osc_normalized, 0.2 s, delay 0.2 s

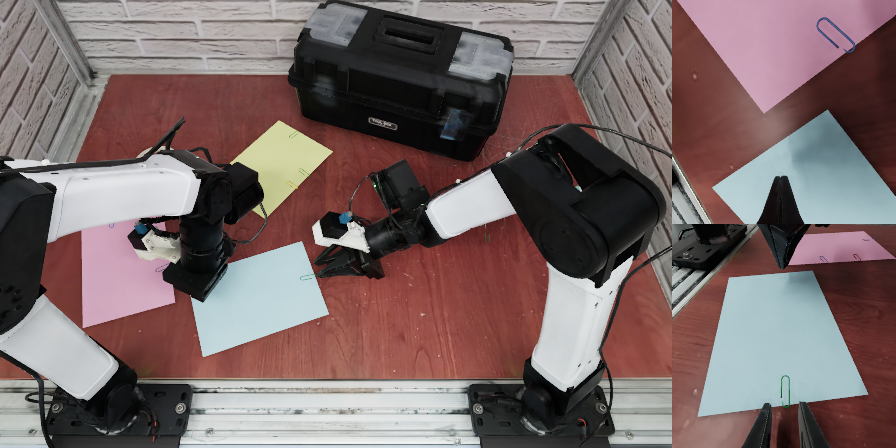R 224 12 30, -21 85 -48, 97 23 -2, 22. L 176 211 37, -17 22 -96, 91 -34 -24, 0. Camera -118 -6 707, 53 0 -85, 0 -100 0

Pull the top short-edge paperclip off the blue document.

[-0.012, 0.045, -0.006, 0.000, 0.000, 0.000, 0.53, 0.013, -0.065, -0.007, 0.000, 0.000, 0.000, 1.00]
